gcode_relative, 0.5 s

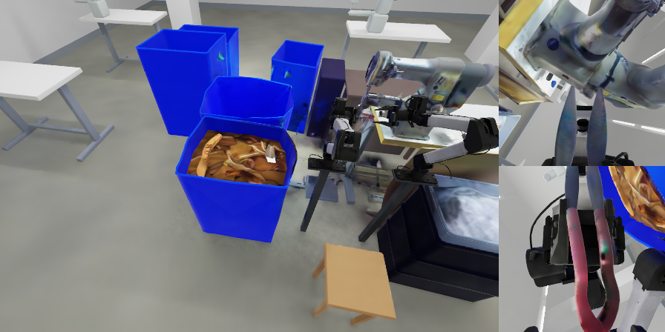R 177 28 243, -4 99 -12, -47 -13 -88, 59. L 227 97 203, 55 -81 -21, 49 12 86, 30. Camera -918 494 951, 65 13 -74, 19 -98 -1

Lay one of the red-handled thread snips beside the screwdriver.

T1 G91 G1 X-1.2 Y13.7 Z-2.9 A-0.2 B0.0 C0.1 S59.3
T2 G91 G1 X0.0 Y0.0 Z0.0 A0.0 B0.0 C0.0 S24.0
